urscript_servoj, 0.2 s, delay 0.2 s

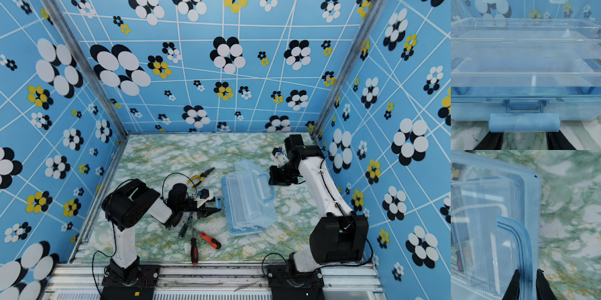R joints 4 87 81 -73 -17 -2, 298 -236 190, 15 30 -94, 13 -95 -28, 18. L joints -32 114 31 62 48 16, 261 -11 62, 13 -96 -25, -99 -13 1, 45. Camera -114 -53 901, 63 1 -77, 1 -100 -1
servoj([0.0626, 1.5233, 1.4074, -1.2787, -0.3039, -0.0341]) # right
rq_move(207) # right
servoj([-0.5594, 1.9859, 0.5353, 1.0901, 0.8335, 0.2780]) # left
rq_move(132) # left

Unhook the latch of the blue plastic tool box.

servoj([0.0626, 1.5169, 1.6524, -1.5052, -0.2825, -0.0321]) # right
servoj([-0.5600, 1.9819, 0.5416, 1.0843, 0.8298, 0.2672]) # left
rq_move(163) # left
